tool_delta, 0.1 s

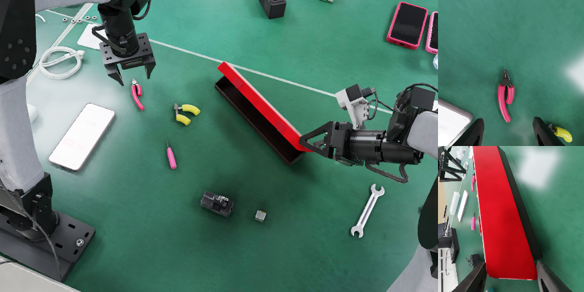R 199 625 377, -73 57 38, 67 72 19, 56. L -184 636 558, 1 100 0, 95 -1 32, 57. Camera 696, 1 86 51, 100 -2 0

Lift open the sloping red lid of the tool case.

R500500500500500500494 L500500500500500500499
